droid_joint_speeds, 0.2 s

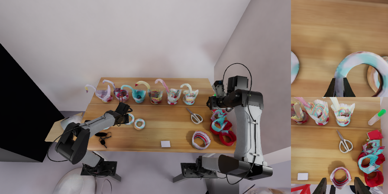R joints -12 77 100 -83 -7 -12, 282 -348 332, 51 1 -86, 4 -100 1, 45. L joints -27 87 49 -28 -13 -30, 314 194 73, 46 2 -89, 9 -100 3, 13. Camera -120 24 881, 63 1 -78, 2 -100 1

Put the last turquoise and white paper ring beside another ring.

[0.00, 0.00, 0.00, 0.00, 0.00, 0.00, 0.50, 0.54, 0.09, -0.36, 0.45, 0.25, 0.56, 0.88]
